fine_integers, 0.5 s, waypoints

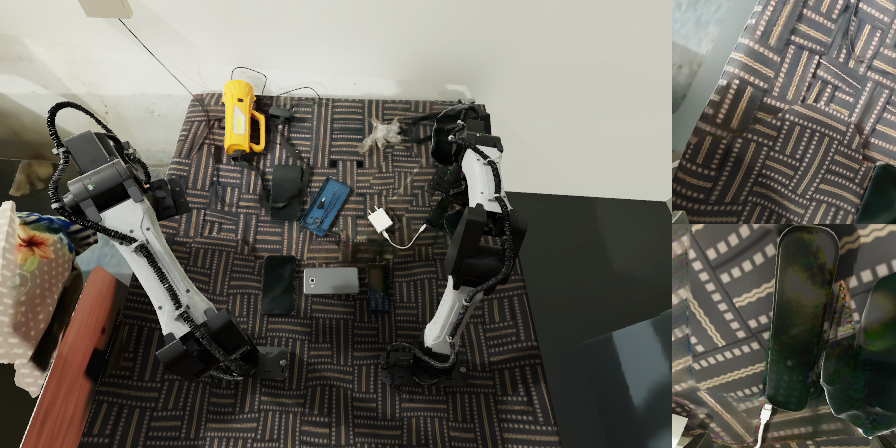R 402 -275 130, 13 -3 -99, -43 -90 -3, 69. L 229 364 313, 43 19 -88, 42 -91 2, 94. Camera -132 13 932, 49 0 -87, 4 -100 2
40166,-27450,12990,-30532,7007,-2043,6946,22937,36386,31299,-28929,-6488,-7231,9400

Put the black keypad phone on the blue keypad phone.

43866,-30211,12199,-29704,8613,-1778,6998,22909,36365,31278,-28931,-6488,-7223,9400
